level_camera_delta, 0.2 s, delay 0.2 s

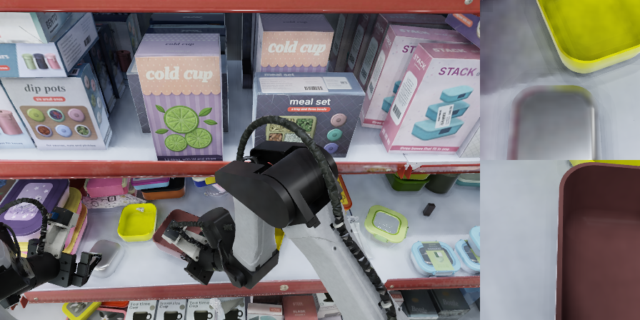R -120 674 391, -67 64 38, 40 -11 91, 3. L -351 634 373, 20 67 72, 97 0 -26, 93. Camera 757, 1 68 73, 100 -1 0

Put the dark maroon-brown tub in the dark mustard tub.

R544451547508573502497 L500500500500500500501
